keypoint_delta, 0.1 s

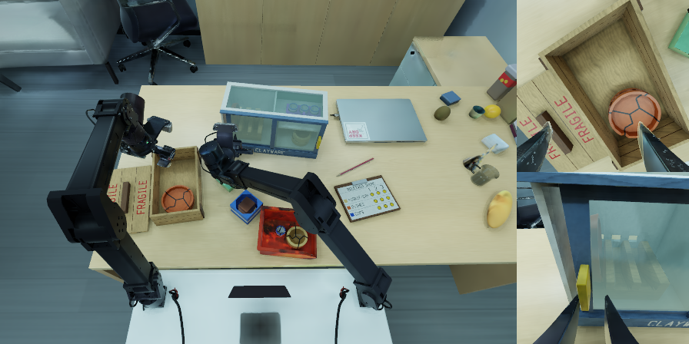R -78 757 604, 11 28 95, 99 -3 -11, 24. L -295 704 470, 6 99 16, 94 0 -34, 79. Camera 866, 2 85 52, 100 -2 0

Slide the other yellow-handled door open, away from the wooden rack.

R551495497507497501498498501 L500500500505500498496500501
